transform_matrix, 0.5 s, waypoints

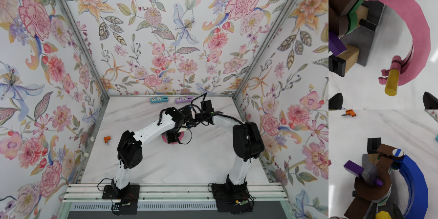R 405 -62 129, 19 86 -48, 98 -21 0, 17. L 287 37 156, 25 15 -96, -93 -23 -28, 93. Camera -128 70 892, 63 -1 -77, -1 -100 0
right matrix: 0.106 0.977 0.185 0.405 0.465 -0.213 0.859 -0.062 0.879 -0.004 -0.477 0.129; gripper: 0.017
left matrix: 0.262 -0.933 0.247 0.287 -0.962 -0.230 0.149 0.037 -0.082 -0.276 -0.958 0.156; gripper: 0.093

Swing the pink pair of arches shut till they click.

right matrix: 0.098 0.977 0.188 0.414 0.463 -0.212 0.861 -0.060 0.881 0.002 -0.473 0.134
